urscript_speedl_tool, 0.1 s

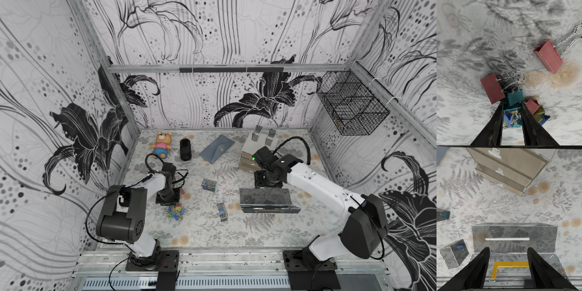R 201 730 399, 0 95 31, 100 1 -1, 60. L -227 861 361, 0 100 1, 100 0 4, 26. Camera 882, 0 76 64, 100 0 0

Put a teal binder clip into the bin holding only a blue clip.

speedl(in_tool([0.000, 0.000, 0.000, 0.00, 0.00, 0.00]), a=5) # right
rq_move(88) # right
speedl(in_tool([-0.032, 0.015, -0.173, 0.04, -0.02, 0.00]), a=5) # left
rq_move(205) # left
